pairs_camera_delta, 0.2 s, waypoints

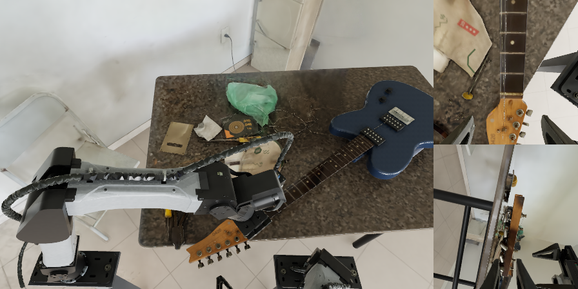R 12 341 628, -36 -69 63, -23 -59 -78, 20. L 83 168 631, 34 34 88, 57 67 -48, 74. Camera 737, 0 -59 -81

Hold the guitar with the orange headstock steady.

R: position x=+0 y=+0 z=+0 grip=-1 | L: position x=-1 y=+1 z=+1 rotation rx=-0.1 ry=-0.3 rz=+0.3 grip=-1
